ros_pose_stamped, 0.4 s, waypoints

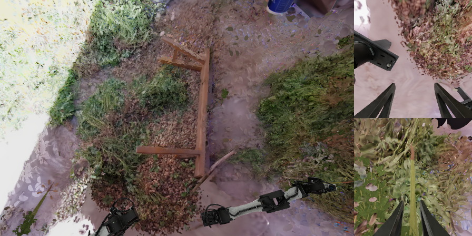R 67 -1077 225, 6 -94 -33, -95 5 -31, 32. L 68 201 258, -1 1 -100, 57 -82 -1, 75. Camera 70 -101 1520, 44 -8 -89, -18 -98 0
right_pose: {position: {x: 0.0671, y: -1.0771, z: 0.2247}, orientation: {x: 0.493, y: -0.649, z: 0.484, w: 0.319}}
right_gripper: {position: 0.0317}
left_pose: {position: {x: 0.0684, y: 0.2008, z: 0.2580}, orientation: {x: -0.954, y: -0.300, z: 0.001, w: 0.006}}
left_gripper: {position: 0.0751}

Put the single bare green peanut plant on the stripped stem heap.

right_pose: {position: {x: 0.0742, y: -1.0824, z: 0.2227}, orientation: {x: 0.497, y: -0.632, z: 0.504, w: 0.316}}
right_gripper: {position: 0.0000}
left_pose: {position: {x: 0.0682, y: 0.2015, z: 0.2580}, orientation: {x: -0.953, y: -0.302, z: 0.006, w: 0.005}}
left_gripper: {position: 0.0747}
